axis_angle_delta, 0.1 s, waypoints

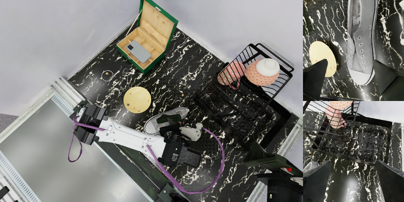R 335 -284 346, 92 19 -34, 20 -98 -2, 84. L 237 -23 113, 64 22 -74, -32 -80 -51, 83. Camera 149 -5 763, 18 16 -97, 67 -74 0

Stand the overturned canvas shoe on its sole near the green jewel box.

right position: 0.0 0.0 0.0
left position: 1.0 1.6 1.8; rotation: -0.71 0.70 0.09 24.7; gripper: 8.4
